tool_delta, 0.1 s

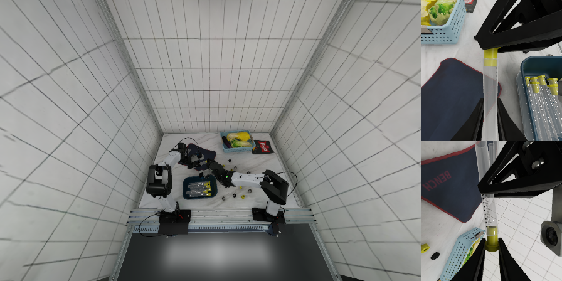R -15 770 453, -40 37 84, -45 -88 17, 21. L -88 812 448, 74 66 7, 10 -1 -100, 18. Camera 923, 0 76 64, 100 0 0

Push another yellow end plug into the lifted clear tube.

R511500504499500480485 L502502501499501500487
